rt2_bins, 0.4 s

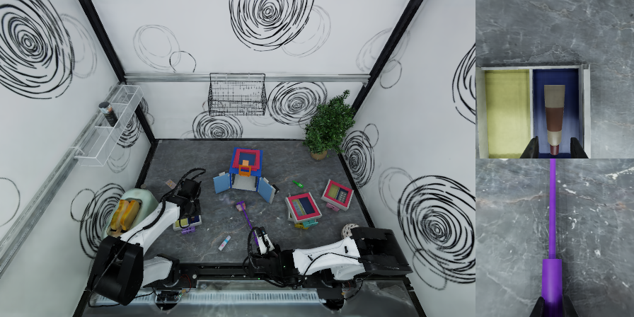R 103 -46 31, 59 24 -77, 36 -93 -1, 16. L 254 262 63, 32 10 -94, 26 -97 -1, 25. Camera -126 52 888, 64 0 -77, 0 -100 1

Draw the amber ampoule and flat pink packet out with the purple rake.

0 131 124 143 126 119 128 255 128 128 128 128 128 128 189
